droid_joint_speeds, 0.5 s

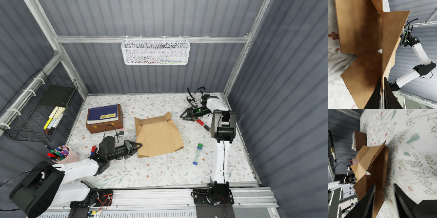R joints -3 135 106 -65 -57 -16, 449 -188 82, 3 85 -53, 21 -52 -83, 38. L joints -31 73 14 35 30 -73, 241 75 107, 45 -82 -35, 9 -34 93, 3. Camera -128 -49 877, 64 -1 -77, -2 -100 0

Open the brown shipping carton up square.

[0.04, 0.10, 0.06, -0.09, 0.03, -0.08, 0.58, -0.23, 0.08, 0.02, 0.06, -0.21, -0.08, 1.00]
